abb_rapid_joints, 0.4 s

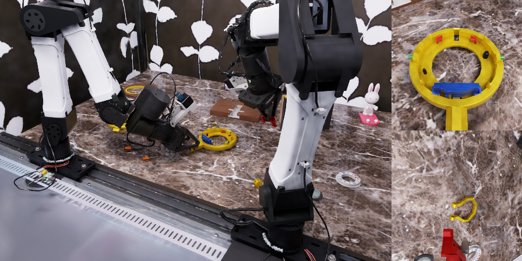R joints 39 81 66 -62 21 -34, 255 -177 152, 37 -15 -92, 86 -31 40, 13. L joints -64 92 21 37 -29 -20, 221 28 40, 74 -43 -52, -49 -87 2, 42. Camera -500 -400 527, 76 44 -48, 49 -87 -1
T_ROB_R: MoveAbsJ [38.5,81.0,65.8,-62.3,20.9,-34.0], vmax, fine, tool0;
T_ROB_R: g_MoveTo 13.2;
T_ROB_L: MoveAbsJ [-64.1,92.3,20.7,37.1,-29.1,-20.0], vmax, fine, tool0;
T_ROB_L: g_MoveTo 42.0;

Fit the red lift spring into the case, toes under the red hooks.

T_ROB_R: g_MoveTo 0.0;
T_ROB_L: MoveAbsJ [-62.8,97.8,20.5,42.5,-27.6,-19.0], vmax, fine, tool0;
